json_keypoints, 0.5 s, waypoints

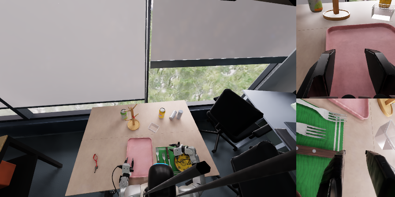R 317 -117 83, 31 78 -54, 78 12 61, 27. L 216 198 66, 98 -7 -17, -7 -100 1, 37. Camera -44 72 1007, 70 1 -71, 5 -100 3
{"right": {"points": [279.7, -210.9, 147.8, 298.2, -120.0, 68.2, 335.1, -114.5, 96.8]}, "left": {"points": [97.5, 206.3, 86.0, 213.6, 169.5, 66.3, 217.5, 226.4, 65.6]}}

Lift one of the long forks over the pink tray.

{"right": {"points": [278.7, -150.7, 173.6, 264.2, -96.1, 65.3, 289.4, -64.7, 87.5]}, "left": {"points": [97.5, 205.9, 86.7, 213.5, 169.8, 65.9, 217.2, 225.7, 65.2]}}
